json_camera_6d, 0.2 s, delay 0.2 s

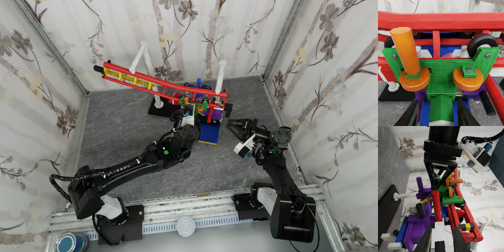R 162 -6 772, -93 -33 12, 8 -53 -84, 25. L 9 -39 798, 21 -69 69, 98 19 -10, 46. Camera 961, -2 -51 -86
{"right": {"position": [0.162, -0.006, 0.772], "rotation": [-0.349, 0.778, -0.522, 0.078, -0.531, -0.844], "gripper": 0.025}, "left": {"position": [0.009, -0.039, 0.798], "rotation": [0.064, -0.699, -0.712, 0.976, 0.194, -0.102], "gripper": 0.046}}

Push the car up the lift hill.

{"right": {"position": [0.162, -0.006, 0.772], "rotation": [-0.349, 0.779, -0.521, 0.078, -0.530, -0.844], "gripper": 0.025}, "left": {"position": [-0.007, -0.039, 0.800], "rotation": [0.069, -0.702, -0.709, 0.975, 0.199, -0.101], "gripper": 0.046}}
